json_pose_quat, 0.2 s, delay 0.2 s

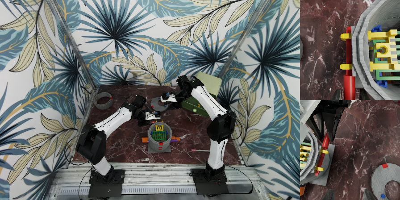R 369 -60 218, -7 65 -76, 98 19 7, 35. L 297 48 139, 7 -55 -83, -100 1 -9, 22. Camera -99 68 890, 61 -2 -79, -1 -100 2
{"right": {"position": [0.369, -0.060, 0.218], "rotation": [0.245, -0.588, -0.731, -0.246], "gripper": 0.035}, "left": {"position": [0.297, 0.048, 0.139], "rotation": [0.174, 0.665, -0.688, 0.233], "gripper": 0.022}}

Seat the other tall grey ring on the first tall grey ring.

{"right": {"rotation": [0.245, -0.588, -0.731, -0.245], "gripper": 0.036}, "left": {"position": [0.296, 0.052, 0.143], "rotation": [0.172, 0.667, -0.687, 0.233]}}
